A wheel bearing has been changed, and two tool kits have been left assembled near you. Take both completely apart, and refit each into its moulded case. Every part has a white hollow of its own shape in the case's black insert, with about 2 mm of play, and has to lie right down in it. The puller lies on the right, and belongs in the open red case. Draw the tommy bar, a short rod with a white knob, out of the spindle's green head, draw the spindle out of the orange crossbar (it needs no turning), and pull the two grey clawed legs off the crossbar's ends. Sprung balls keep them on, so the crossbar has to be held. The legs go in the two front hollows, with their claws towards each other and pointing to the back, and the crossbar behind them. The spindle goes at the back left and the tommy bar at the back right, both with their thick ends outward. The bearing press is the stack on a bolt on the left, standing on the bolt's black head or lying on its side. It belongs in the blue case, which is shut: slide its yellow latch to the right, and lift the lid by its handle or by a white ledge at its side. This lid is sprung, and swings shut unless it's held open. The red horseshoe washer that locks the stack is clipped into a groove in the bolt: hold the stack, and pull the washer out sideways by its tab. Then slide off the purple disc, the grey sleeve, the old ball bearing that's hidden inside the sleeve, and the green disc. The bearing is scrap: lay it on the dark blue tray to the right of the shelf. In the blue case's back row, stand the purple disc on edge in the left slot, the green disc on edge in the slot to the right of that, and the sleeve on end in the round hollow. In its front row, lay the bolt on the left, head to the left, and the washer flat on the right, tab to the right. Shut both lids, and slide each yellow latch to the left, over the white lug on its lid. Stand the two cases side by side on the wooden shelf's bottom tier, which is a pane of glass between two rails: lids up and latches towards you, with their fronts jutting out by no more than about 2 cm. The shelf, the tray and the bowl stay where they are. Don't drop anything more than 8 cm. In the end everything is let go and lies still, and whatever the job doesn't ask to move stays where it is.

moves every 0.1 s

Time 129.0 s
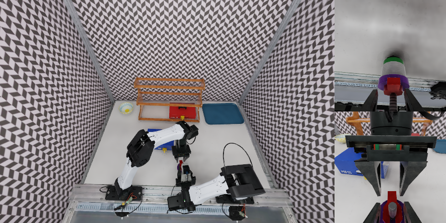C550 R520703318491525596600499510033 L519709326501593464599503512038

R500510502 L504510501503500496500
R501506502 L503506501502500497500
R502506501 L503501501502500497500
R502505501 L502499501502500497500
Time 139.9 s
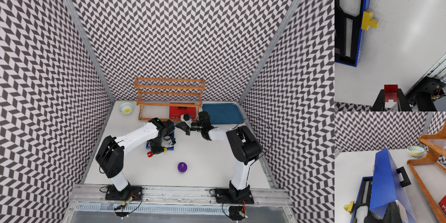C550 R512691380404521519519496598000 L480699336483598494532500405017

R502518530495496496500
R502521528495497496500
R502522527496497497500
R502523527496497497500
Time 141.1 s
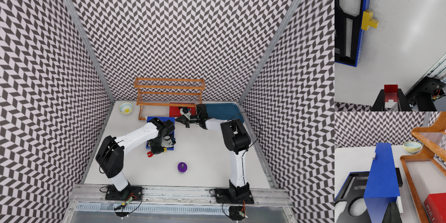C550 R513697395404524513513498599000 L480699336483598494532500405017

R501511504
R501508502
R500504501
R500500501
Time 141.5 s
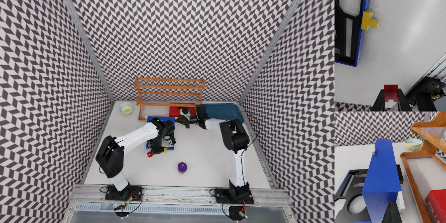C550 R513700395404525512513501599000 L480699336483598494532500405017

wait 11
L506504505500502501490
L512507511500505502490
L529517526500512505490
L544525541501517508490
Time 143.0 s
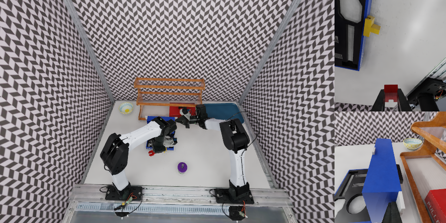C550 R513700395404525513513500599000 L482701338481598493529499404017

L556532550502523510490
L558534552502526511490
L549530546501523510490
L538526538501520510490
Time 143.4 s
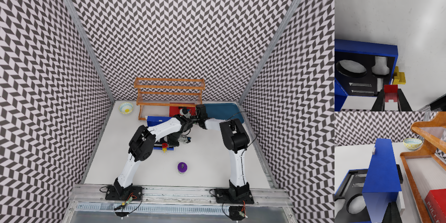C550 R513700395404525513513500599000 L503713356471596501505502400017

L519520521500514508490
L507518508499509507490
L500512500499506505490
L501508500499504503490
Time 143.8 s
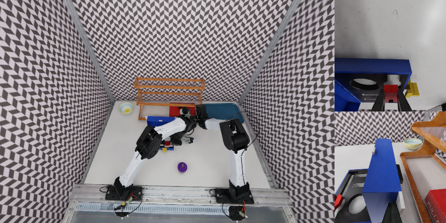C550 R513700395404525513513500599000 L506717360467594503497502400017

L501507499500503503490
L502507499500502503490
L502507499500502502490
L502507499
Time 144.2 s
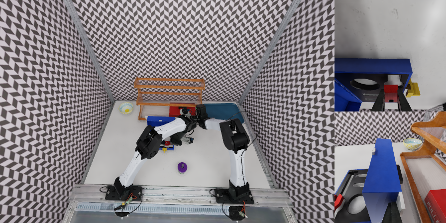C550 R513700395404525513513500599000 L506717360467594503496502400017

L502507499
L501506499
L501503500
hold
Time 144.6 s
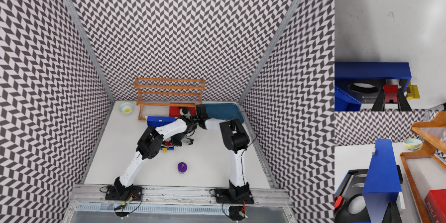C550 R513700395404525513513500599000 L506719359465594503495502400017

hold
hold
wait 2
L500503498
L499505495499501499490
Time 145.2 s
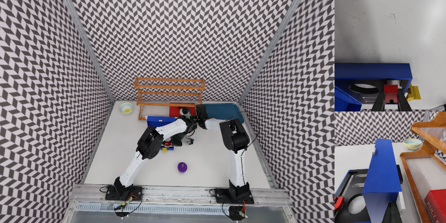C550 R513700395404525513513500599000 L506720359465594504494502400017

L499505495
L500501497
L503496500
L502495499
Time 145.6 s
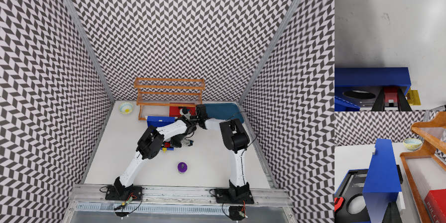C550 R513700395404525513513500599000 L506722359464593503494501400017

L502495499
L502495499
L502495499
L502495499
L502495499
L501495500
L501496500
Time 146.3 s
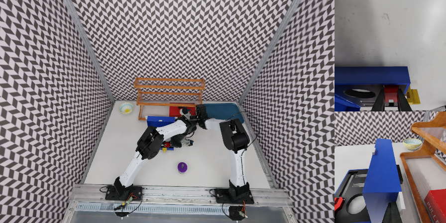C550 R513700395404525513513500599000 L506721359465594504493501400017

L501497500
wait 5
L500502500
L500504500
L500504500
L499504500
L499504500
L499504500
L499504500
L499503500
L499503500
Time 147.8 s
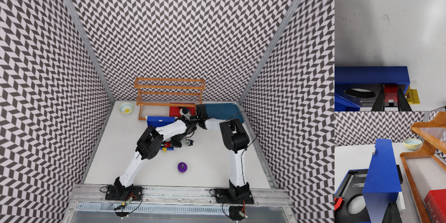C550 R513700395404525513513500599000 L506721358466594504493502400017

L500502500
L500502500
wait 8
L499499501
L498497502
L498496502
L498497502
L498497501
L498497501
L498497501
L498497501
L498497501
L499497501
L499497500
L499497500
L499497500
L499497500
L499498500
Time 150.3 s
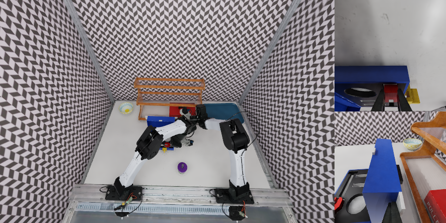C550 R513700395404525513513500599000 L506721358466594504493502400017

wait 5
L499502500
L499504500
L499504500
L499504500
L499504500
L500503501
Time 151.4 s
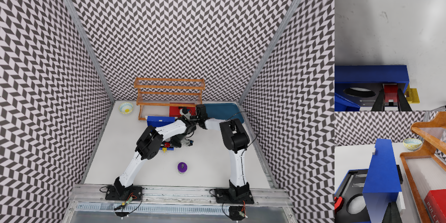C550 R513700395404525513513500599000 L506721358466594504493501400017

L500503501
L501502501
L501502501
L501502501
L501502500
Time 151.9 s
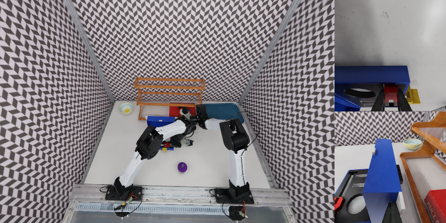C550 R513700395404525513513500599000 L506721358466594504493501400017

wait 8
L499502500
L499502499
L500502499
hold
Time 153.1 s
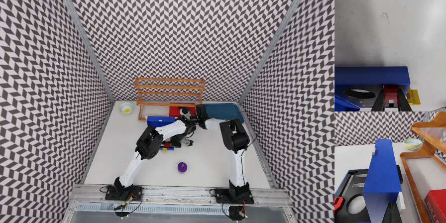C550 R513700395404525513513500599000 L506721358466594504493502400017

hold
hold
L500501500499500500514
L500501500499500500508
L500501500500500500505
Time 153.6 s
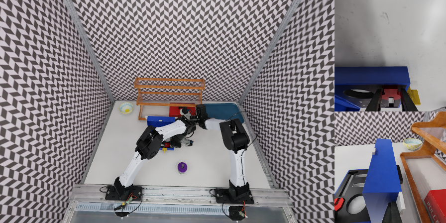C550 R513700395404525513513500599000 L506721358466594504493502400026

hold
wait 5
L501492500
L502483499
L504475495496501497500
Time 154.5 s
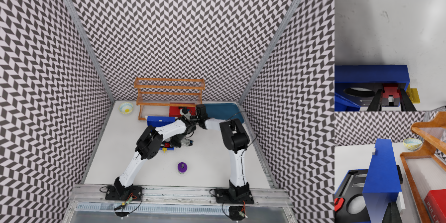C550 R513700395404525513513500599000 L506720359466594504493501400025

L507470492492502493500
L509475477481507482514
L511479465471512472514
L512479457468516461519
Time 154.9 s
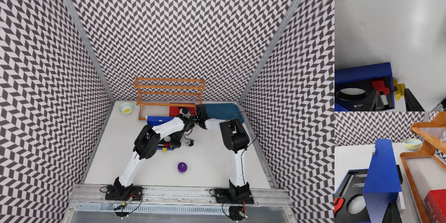C550 R513700395404525513513500599000 L507716352479597486487483402041

L518478456469517451512
L524477457474518444518
L530477460479518439513
L531477462486517435519
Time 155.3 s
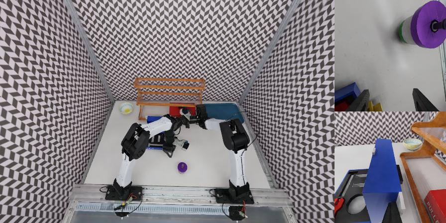C550 R513700395404525513513500599000 L507714338517588456463465414064

L531475464491515433512
L530473469497512434515
L530470476501509435510
L524474484503506449509
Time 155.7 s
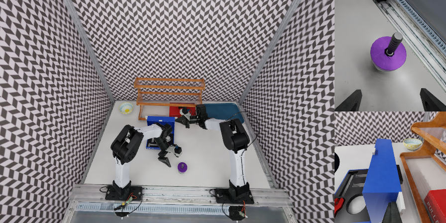C550 R513700395404525513513500599000 L510713326553563444440481422083

L517479489503503463500
L513480497504502476500
L510481501504501484500
L508482504503500488500
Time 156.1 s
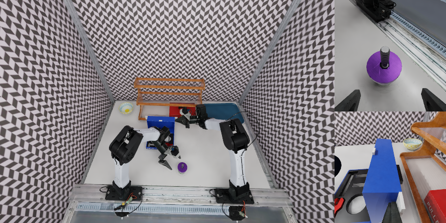C550 R513700395404525513513500599000 L512712323563553443436493424086

L506483503502500491500
L505484502501499492500
L504485502501499493500
L504487501501499494500
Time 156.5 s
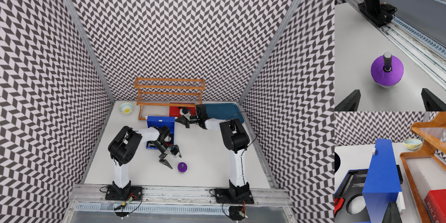C550 R513700395404525513513500599000 L513709324566550444436498423086

L502493500500500497500
L501498499
hold
hold
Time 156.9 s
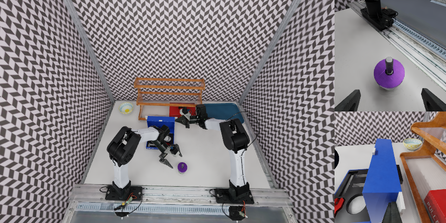C550 R513700395404525513513500599000 L514708324567548444436500423086

hold
L499502499
hold
hold
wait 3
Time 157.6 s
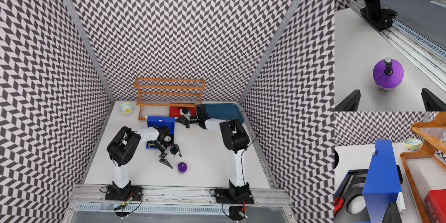C550 R513700395404525513513500599000 L513708324567548444436499423086

hold
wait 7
L506503499499500496500
L512505497497499492500
L518508494495499489500
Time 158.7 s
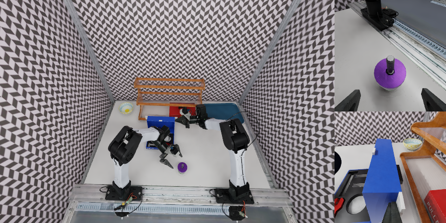C550 R513700395404525513513500599000 L515709324568546443436500423086

L521509489492499487500
L521507488493499488500
L520504491494499489500
L516501492495499492500
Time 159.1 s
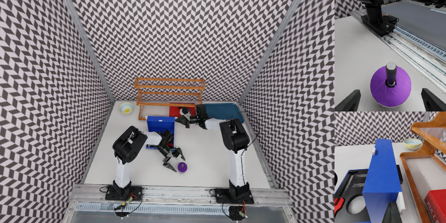C550 R513700395404525513513500599000 L520713320572537441436501423086

L513501491494499493500
L508501492495499496500
L505499494496499497500
L503497497497499497500
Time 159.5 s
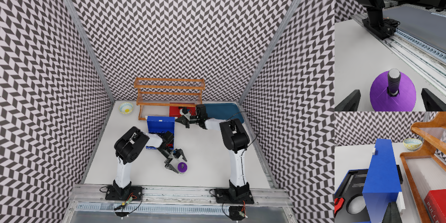C550 R513700395404525513513500599000 L522714319573534441437501422086

L502497497497500497500
L501497496497500498500
L501497496497500498500
L500499496
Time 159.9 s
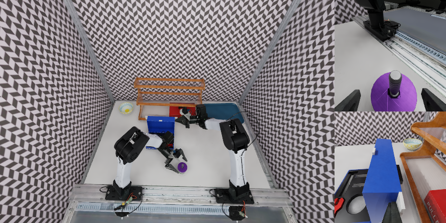C550 R513700395404525513513500599000 L522714319574532441437500422086

L500499497
hold
hold
hold
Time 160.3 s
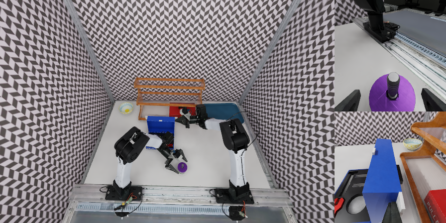C550 R513700395404525513513500599000 L522713318574530440437500422086

hold
hold
L500500500501500500460
L500500500501500500460
L500500500500500500479
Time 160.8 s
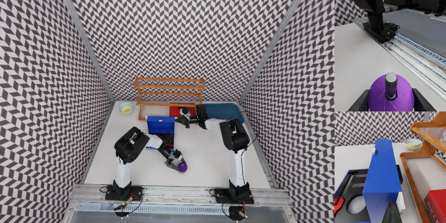C550 R513700395404525513513500599000 L522713318574530440437500422057

L500500501501500501490
L500500501501500501490
L500500501501500501490
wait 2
L500494501
L500487501
L500476500
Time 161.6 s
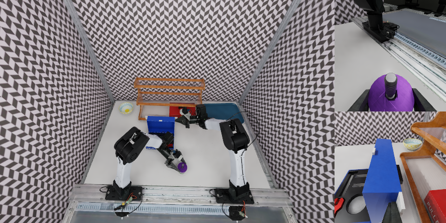C550 R513700395404525513513500599000 L522713318574531440437498422057

L500466501501500500490
L501458501
L501457501
L501464500
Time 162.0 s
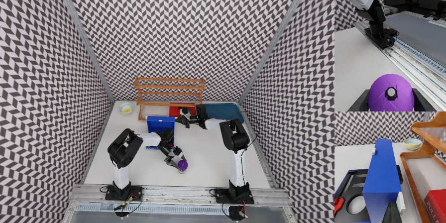C550 R513700395404525513513500599000 L522703318574532440437500422057

L501470500
L501480500
L501486501
L495486505501499504490
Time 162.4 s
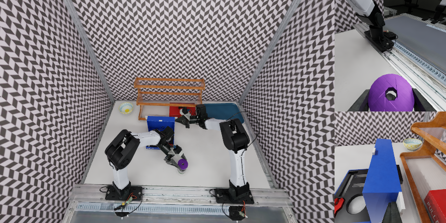C550 R513700395404525513513500599000 L521699318573532439437497422057

L489483510503497509490
L472478526508493524490
L455475539513490536490
L443481552517487546490
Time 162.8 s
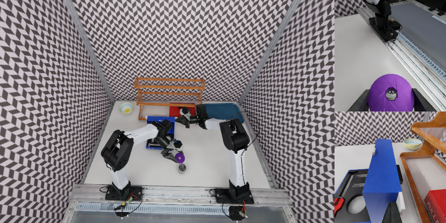C550 R513700395404525513513500599000 L516692327568553449445492417057

L435491554518486551490
L430506553517485555490
L428515555517482556490
L427524559517481557490
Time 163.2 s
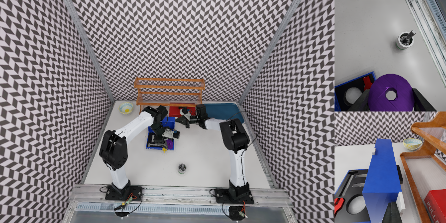C550 R513700395404525513513500599000 L500690346540588474463489408057

L426529562517480557490
L427535562518481555490
L428539562520482553490
L439541554519485545490
